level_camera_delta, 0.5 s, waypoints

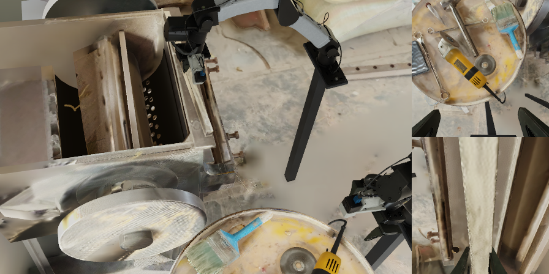R -58 1303 1047, -21 97 -8, -94 -22 -27, 21. L 356 1112 451, -47 87 -17, -30 3 95, 92. Camera 1433, 0 85 52, 100 0 0

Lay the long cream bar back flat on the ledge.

R565495518501502501479 L500500500500500500500
